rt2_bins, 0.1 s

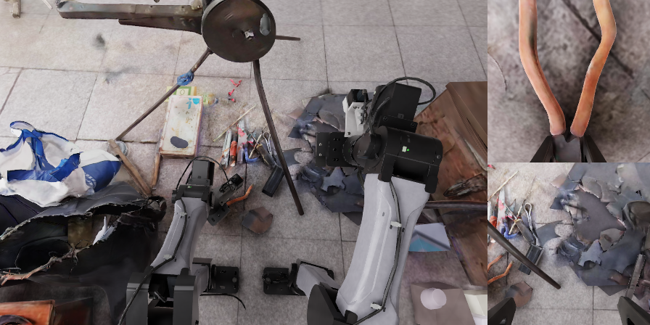R 278 -184 296, 46 -1 -89, -1 -100 1, 92. L 200 106 23, 14 -17 -98, -72 -70 2, 27. Camera 19 24 823, 39 1 -92, 3 -100 0

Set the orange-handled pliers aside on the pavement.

0 128 128 128 128 128 128 0 128 128 126 128 128 128 241
